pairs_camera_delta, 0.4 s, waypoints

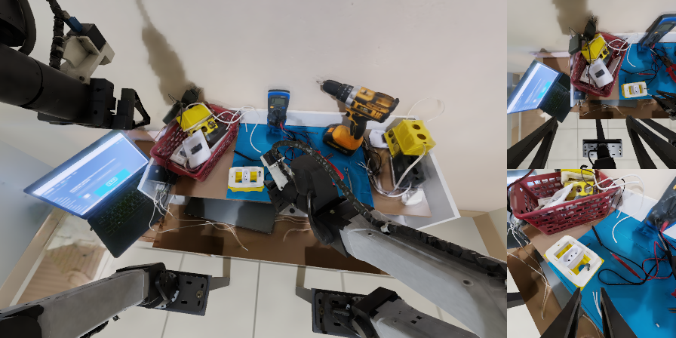R 48 33 532, -46 -22 86, 78 -55 29, 27. L -246 -95 352, 8 2 100, 99 8 -8, 93. Camera 561, -5 -49 -87

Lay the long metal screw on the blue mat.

R: position x=-10 y=-12 z=-8 rotation rx=+3.6 ry=-3.0 rz=-0.6 grip=-1
